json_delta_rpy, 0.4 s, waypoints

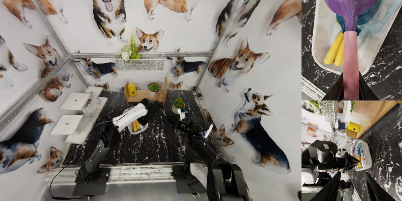R 291 -180 182, 57 80 -17, 13 -29 -95, 54. L 311 -11 102, 10 21 -97, 70 -71 -8, 23. Camera -50 -55 790, 65 -2 -76, -3 -100 0

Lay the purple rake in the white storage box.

{"left": {"position": {"x": 3.5, "y": 0.4, "z": -9.2}, "rotation": {"roll": -2.4, "pitch": -1.1, "yaw": -0.5}, "grip": 0.00}}
